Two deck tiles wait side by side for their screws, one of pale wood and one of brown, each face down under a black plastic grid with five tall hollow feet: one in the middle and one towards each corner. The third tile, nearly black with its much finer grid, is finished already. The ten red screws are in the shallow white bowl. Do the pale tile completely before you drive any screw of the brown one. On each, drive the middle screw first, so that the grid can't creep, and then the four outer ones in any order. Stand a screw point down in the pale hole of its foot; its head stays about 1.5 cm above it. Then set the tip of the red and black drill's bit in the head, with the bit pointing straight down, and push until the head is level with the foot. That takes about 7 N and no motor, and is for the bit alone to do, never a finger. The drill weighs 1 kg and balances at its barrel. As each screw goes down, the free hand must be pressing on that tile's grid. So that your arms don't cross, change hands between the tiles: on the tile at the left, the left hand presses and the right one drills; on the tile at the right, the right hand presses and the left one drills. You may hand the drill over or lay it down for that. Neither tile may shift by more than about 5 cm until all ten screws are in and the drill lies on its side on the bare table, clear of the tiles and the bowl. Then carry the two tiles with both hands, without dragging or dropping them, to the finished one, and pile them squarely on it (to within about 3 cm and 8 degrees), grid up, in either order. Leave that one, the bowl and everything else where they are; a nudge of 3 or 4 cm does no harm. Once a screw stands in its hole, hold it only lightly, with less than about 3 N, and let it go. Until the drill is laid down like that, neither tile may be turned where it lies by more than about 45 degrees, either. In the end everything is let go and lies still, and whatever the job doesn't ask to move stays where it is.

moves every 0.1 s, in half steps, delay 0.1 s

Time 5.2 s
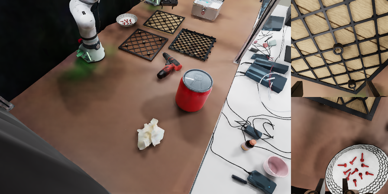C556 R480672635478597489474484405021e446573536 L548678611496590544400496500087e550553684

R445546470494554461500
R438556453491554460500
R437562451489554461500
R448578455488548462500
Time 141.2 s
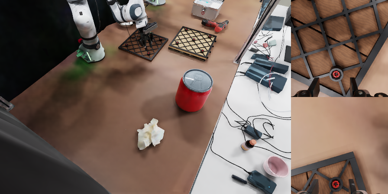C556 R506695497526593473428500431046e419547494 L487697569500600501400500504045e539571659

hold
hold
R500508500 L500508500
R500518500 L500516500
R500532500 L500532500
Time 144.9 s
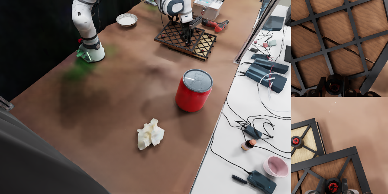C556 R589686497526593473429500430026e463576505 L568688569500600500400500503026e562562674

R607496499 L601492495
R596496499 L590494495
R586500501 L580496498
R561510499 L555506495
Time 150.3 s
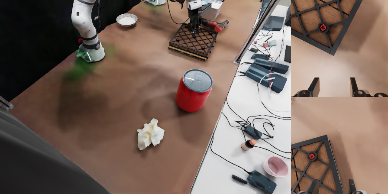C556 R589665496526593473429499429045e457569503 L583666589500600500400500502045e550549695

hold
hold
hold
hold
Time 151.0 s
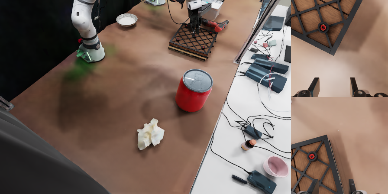C556 R589665496526593473429499429045e457569503 L583666589500600500400500502045e550549695

done
